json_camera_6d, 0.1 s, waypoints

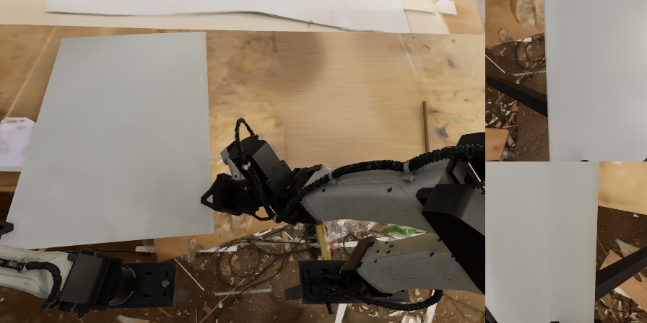R -72 83 596, -75 21 63, 66 29 69, 18. L -481 136 561, 63 10 77, 75 -36 -56, 17. Camera 618, 2 -46 -89
{"right": {"position": [-0.072, 0.083, 0.596], "rotation": [0.034, -0.935, 0.354, 0.661, 0.287, 0.693], "gripper": 0.018}, "left": {"position": [-0.481, 0.136, 0.561], "rotation": [-0.226, -0.927, 0.300, 0.745, -0.363, -0.559], "gripper": 0.017}}

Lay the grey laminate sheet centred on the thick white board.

{"right": {"position": [-0.072, 0.085, 0.604], "rotation": [0.046, -0.930, 0.365, 0.681, 0.297, 0.670], "gripper": 0.000}, "left": {"position": [-0.483, 0.133, 0.564], "rotation": [-0.217, -0.931, 0.294, 0.751, -0.352, -0.558], "gripper": 0.000}}
